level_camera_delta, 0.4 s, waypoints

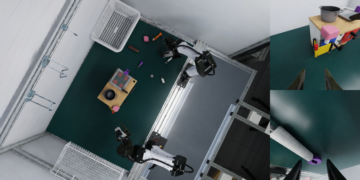R 327 1357 347, 25 97 5, -18 0 98, 50. L -107 1194 -193, -46 43 78, 87 1 50, 40. Camera 1378, 0 100 4, 100 0 0

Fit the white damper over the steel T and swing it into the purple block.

R501505500500500499497 L500500500500500500501
